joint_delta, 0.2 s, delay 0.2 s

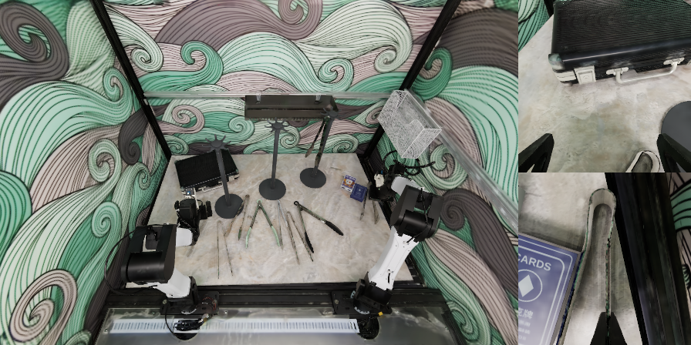R joints -26 125 89 -35 -5 -13, 443 -503 20, 34 -7 -94, -21 -98 0, 2. L joints 3 90 23 35 -7 -4, 377 343 64, 85 16 -51, 18 -98 -1, 94. Camera -130 60 887, 65 0 -76, 0 -100 0

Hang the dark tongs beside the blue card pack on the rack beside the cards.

R532431478503602492498
